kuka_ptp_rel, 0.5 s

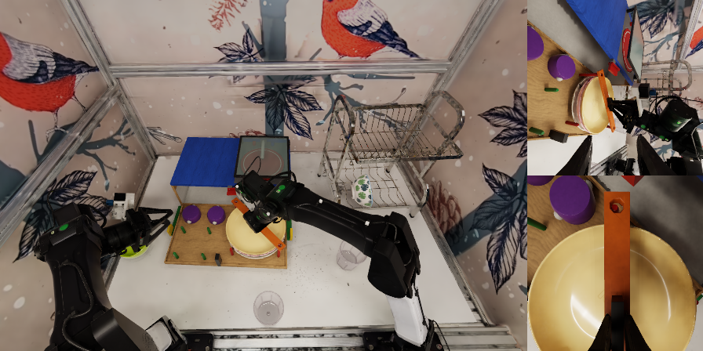R joints 52 122 109 -53 5 9, 326 86 132, 30 26 -92, 66 -75 1, 10. L joints 38 71 60 -67 67 -2, 265 320 252, 64 -66 -40, 14 -41 90, 40. Camera -48 61 797, 64 0 -77, -1 -100 -1

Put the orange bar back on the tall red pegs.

R: PTP_REL {A1 0.00, A2 0.13, A3 -3.18, A4 3.29, A5 -0.03, A6 0.00}
R: GRIP(0.0)
L: GRIP(40.2)
